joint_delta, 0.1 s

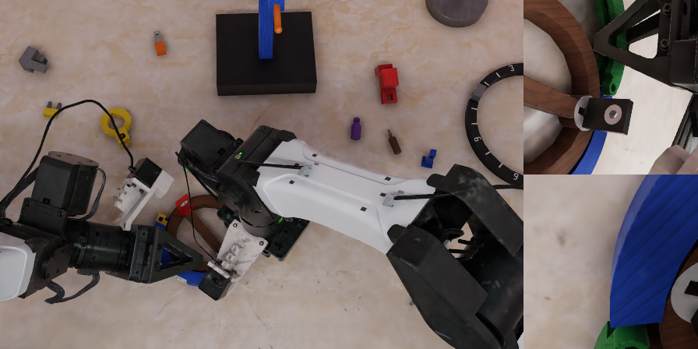R joints 52 123 86 -55 3 -93, 248 -8 18, 2 -6 -100, 59 81 -3, 17. L joints -19 87 26 -1 55 -16, 203 95 59, 0 -86 -51, -28 -49 82, 30. Camera -6 -1 845, 39 0 -92, 0 -100 0

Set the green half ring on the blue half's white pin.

R500505496509499497485 L500500500500500500499
